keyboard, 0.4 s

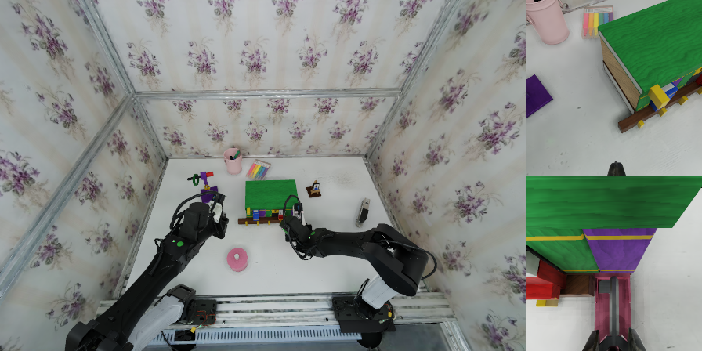R 136 842 420, -3 72 69, 100 1 3, 24. L -143 706 394, 33 59 74, 91 0 -41, 0. Camera 884, 0 77 64, 100 0 0

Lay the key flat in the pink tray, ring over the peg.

R> a1 f3 l1 x24
